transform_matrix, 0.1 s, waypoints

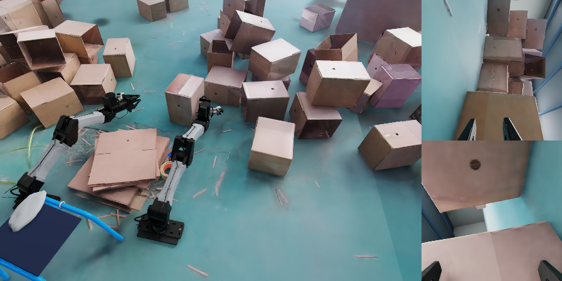R 760 -331 92, 95 26 -17, -19 8 -98, 95. L 714 76 105, 84 -53 -10, 10 -2 99, 29. Camera -362 -605 1079, 64 13 -76, 20 -98 1
right matrix: 0.240 -0.193 0.951 0.760 -0.962 0.080 0.259 -0.331 -0.126 -0.978 -0.167 0.092; gripper: 0.095
left matrix: 0.532 0.104 0.840 0.714 0.846 -0.022 -0.533 0.076 -0.037 0.994 -0.100 0.105; gripper: 0.029

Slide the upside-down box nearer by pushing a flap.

right matrix: 0.216 -0.191 0.958 0.762 -0.968 0.089 0.236 -0.290 -0.131 -0.978 -0.165 0.092
left matrix: 0.531 0.035 0.847 0.711 0.847 -0.013 -0.531 0.075 -0.007 0.999 -0.036 0.149; gripper: 0.028
